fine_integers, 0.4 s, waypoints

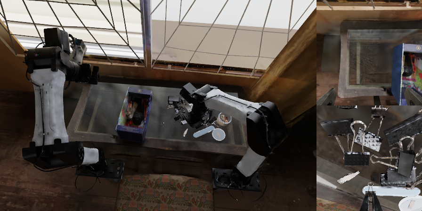R 233 -112 58, -4 -3 -100, 52 -85 0, 7. L 279 355 310, 48 1 -88, -1 -100 -2, 95. Camera -141 46 867, 50 3 -87, 8 -100 2
23294,-11205,5769,30057,8469,-779,702,27857,35506,31006,-30315,143,-7699,9456

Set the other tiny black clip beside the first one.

23368,-2695,7488,31341,945,-462,152,27852,35502,31015,-30316,144,-7703,9460
